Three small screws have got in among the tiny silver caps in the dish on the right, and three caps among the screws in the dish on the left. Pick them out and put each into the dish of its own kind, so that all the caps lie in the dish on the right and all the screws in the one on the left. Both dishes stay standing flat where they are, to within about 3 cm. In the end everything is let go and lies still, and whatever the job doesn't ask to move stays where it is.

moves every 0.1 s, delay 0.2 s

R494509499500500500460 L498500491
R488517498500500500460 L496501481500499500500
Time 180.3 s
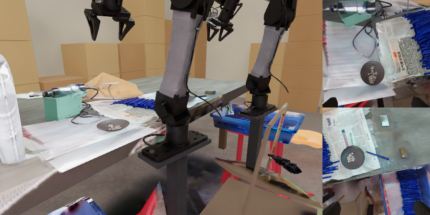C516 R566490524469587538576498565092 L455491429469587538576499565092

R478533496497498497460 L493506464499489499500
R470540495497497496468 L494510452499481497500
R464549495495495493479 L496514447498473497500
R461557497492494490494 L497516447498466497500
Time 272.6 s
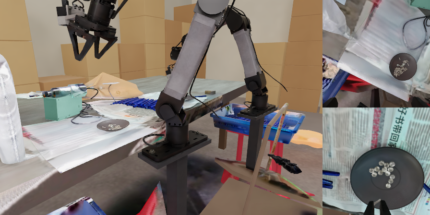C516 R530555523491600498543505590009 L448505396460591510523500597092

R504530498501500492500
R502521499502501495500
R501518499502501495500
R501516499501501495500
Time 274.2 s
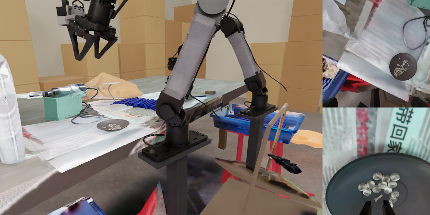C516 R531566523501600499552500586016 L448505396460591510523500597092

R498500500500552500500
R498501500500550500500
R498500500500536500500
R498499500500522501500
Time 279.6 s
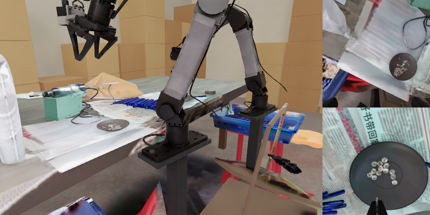C516 R529554521487599505580507560003 L448505396460591510523500597092

R501502500
R501502500
R501502500
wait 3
R494495492500499501508
R487488483500497502500
R473480466502492504500
R461473451503487507500
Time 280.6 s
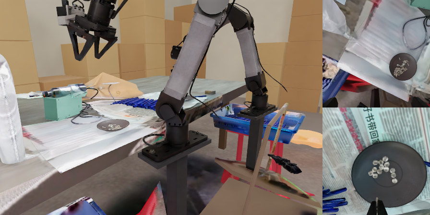C516 R528553521487599505579508560003 L448505396460591510523500597092

R451472438505482510500
R448474436505480512500
R446480437506478514500
R443484439507476517500
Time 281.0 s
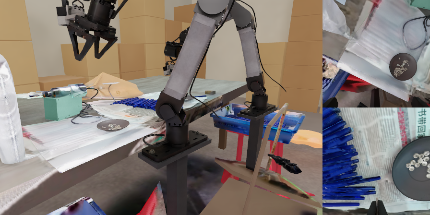C516 R516548502480598504565510576003 L448505396460591510523500597092

R439486439508474519500
R437488438508471521500
R436491437509469521500
R435494437509469521500
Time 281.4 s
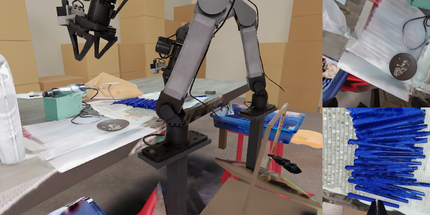C516 R501545481466594502540512591003 L448505396460591510523500597092

R433498436509469520500
R429499435508469519500
R426494434507472520500
R425490432506473520500
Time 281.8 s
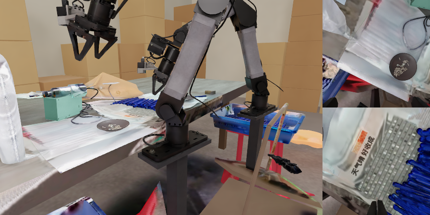C516 R486546461454589495507509599003 L448505396460591510523500597092

R428492429505477518500
R431495428504480516500
R435504429503487512500
R439512431502493508500
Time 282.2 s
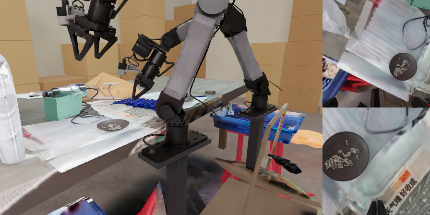C516 R466545440444582486481503598003 L448505396460591510523500597092

R455529449502498505500
R473546468
R488550488502503499500
R487539496501504502500
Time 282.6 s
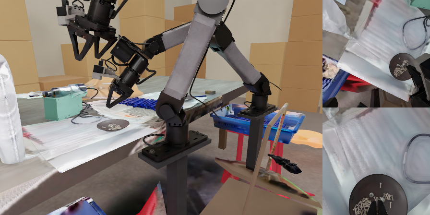C516 R452551420441578481470501595003 L448505396460591510523500597092

R485523498501504505500
R486516498500504506500
R488515498501503504500
R490516499501503503500
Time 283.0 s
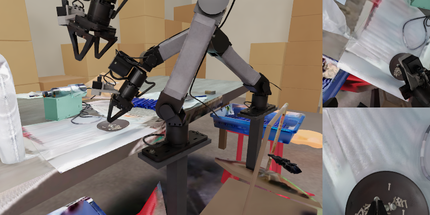C516 R451558420442579481471501596003 L448505396460591510523500597092

R491516499501503502500
R491515499501503502500
R491514499501503502500
R491514499501503502500
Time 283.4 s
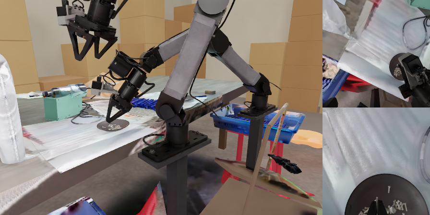C516 R451559420442579481471501596003 L448505396460591510523500597092

R492511500501503502500
R493502500500502503500
R493493499499501504500
R495493498
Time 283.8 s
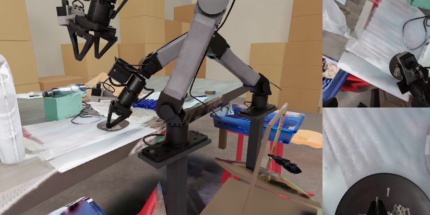C516 R450564421441580484474500596003 L448505396460591510523500597092

R498495498
R499496499
R500497499
R500497499
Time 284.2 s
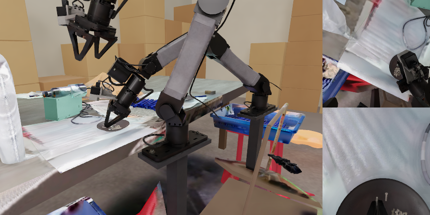C516 R448563420439578484474500597003 L448505396460591510523500597092

R500498499
R500498499
R500498499
R500498499
R500498499
R501498499
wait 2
R501499499500500500522
R501499499500500500522
R501499499500500500512
hold
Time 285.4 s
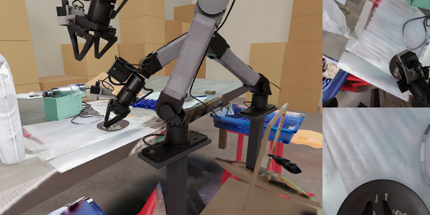C516 R448563420439578484474500597024 L448505396460591510523500597092

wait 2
R500496499
R500492499
R499485499500500502500
R498478499499500504500
R497469500499500505500
R496459500498500507500
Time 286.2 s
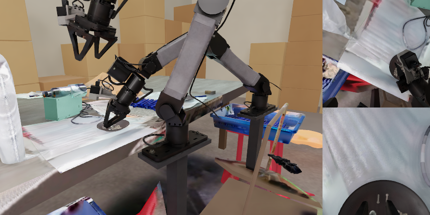C516 R448563420439578484474500597024 L448505396460591510523500597092

R500450502498500507500
R503443505499500506500
R521444518499500504500
R539453532
R557462546500504498500
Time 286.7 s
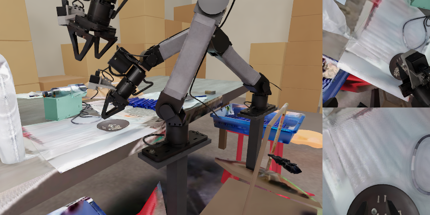C516 R448550420434573482474500597024 L448505396460591510523500597092

R558462555499508499500
R556461559498513499500
R555460558498516499500
R558462556498519497500 L503509504499501499460
